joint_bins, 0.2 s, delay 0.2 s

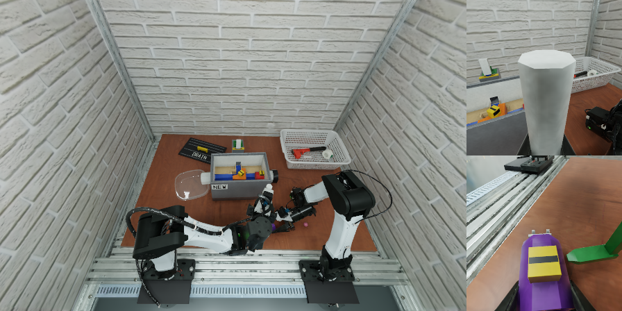R joints 12 111 39 -35 -66 -109, 167 -115 24, -31 87 -39, 94 33 0, 45. L joints -81 95 45 43 -62 -4, 211 -63 228, 95 -31 -6, -32 -95 -3, 20. Camera -140 71 865, 65 -1 -76, 0 -100 2

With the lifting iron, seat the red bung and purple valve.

128 128 128 128 128 128 105 127 128 130 125 127 128 17
